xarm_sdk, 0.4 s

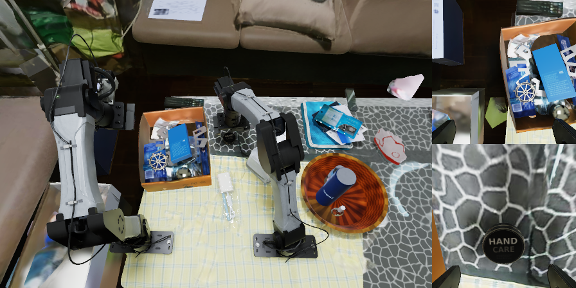R 402 -53 65, 12 2 -99, 14 -99 0, 82. L 269 274 307, 48 1 -88, 1 -100 0, 92. Camera -162 -22 899, 52 2 -86, 3 -100 -1
right.set_servo_cartesian([401.9, -53.2, 64.6, -179.9, -7.2, 8.3])
right.set_gripper_position(759)
left.set_servo_cartesian([269.4, 274.2, 307.1, -179.8, -28.5, 0.5])
left.set_gripper_position(850)

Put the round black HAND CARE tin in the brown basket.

right.set_servo_cartesian([402.0, -51.3, 15.1, -180.0, -5.7, 8.7])
right.set_gripper_position(648)
